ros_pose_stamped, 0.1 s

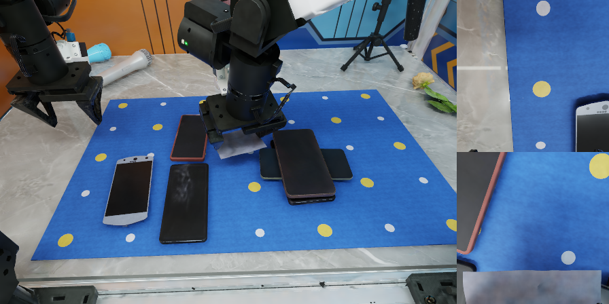R 259 8 68, 27 10 -96, 31 -95 -1, 78. L 284 289 106, 7 0 -100, 0 -100 0, 76. Camera -108 26 392, 72 0 -70, -3 -100 -3
right_pose: {position: {x: 0.2592, y: 0.0077, z: 0.0678}, orientation: {x: -0.977, y: -0.155, z: -0.145, w: 0.030}}
right_gripper: {position: 0.0780}
left_pose: {position: {x: 0.2844, y: 0.2894, z: 0.1060}, orientation: {x: 0.999, y: 0.000, z: 0.035, w: 0.001}}
left_gripper: {position: 0.0760}

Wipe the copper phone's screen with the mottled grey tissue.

right_pose: {position: {x: 0.2701, y: 0.0398, z: 0.0829}, orientation: {x: -0.981, y: -0.093, z: -0.168, w: 0.026}}
right_gripper: {position: 0.0666}
left_pose: {position: {x: 0.2846, y: 0.2893, z: 0.1060}, orientation: {x: 0.999, y: 0.000, z: 0.036, w: 0.002}}
left_gripper: {position: 0.0748}
